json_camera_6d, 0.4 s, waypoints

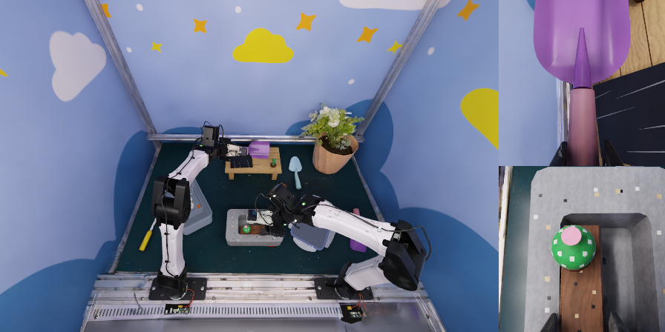R 49 239 779, -55 52 65, 0 -78 62, 35. L -60 -82 965, 59 -10 80, -7 98 18, 23. Camera 880, 2 -63 -78
{"right": {"position": [0.049, 0.239, 0.779], "rotation": [-0.834, -0.345, -0.431, 0.003, -0.783, 0.621], "gripper": 0.035}, "left": {"position": [-0.060, -0.082, 0.965], "rotation": [0.807, 0.161, -0.569, -0.071, 0.982, 0.177], "gripper": 0.023}}

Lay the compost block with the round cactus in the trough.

{"right": {"position": [0.048, 0.236, 0.780], "rotation": [-0.834, -0.346, -0.429, 0.007, -0.785, 0.619], "gripper": 0.030}, "left": {"position": [-0.060, -0.082, 0.965], "rotation": [0.807, 0.161, -0.569, -0.071, 0.982, 0.178], "gripper": 0.012}}
